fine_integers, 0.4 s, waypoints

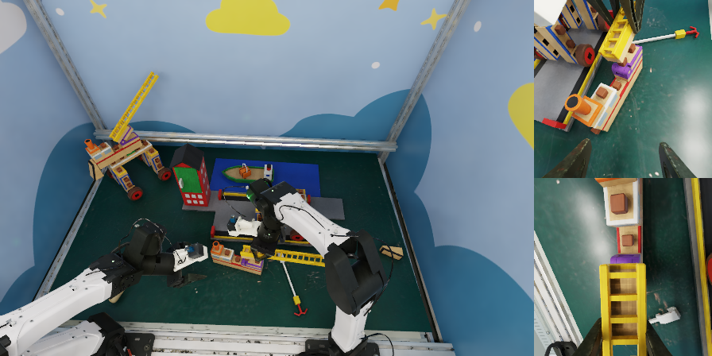R 238 -73 109, -19 21 -96, 94 -24 -24, 31. L 194 92 109, 25 -74 -62, -97 -24 -11, 61. Camera -115 -76 901, 62 -1 -78, 3 -100 3
23778,-7307,10864,-22734,-17227,332,3126,19449,9163,10885,19130,-15842,10180,6136

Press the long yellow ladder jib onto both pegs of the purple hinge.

23853,-6896,10873,-22668,-17316,344,0,19455,9158,10895,19129,-15844,10175,6186
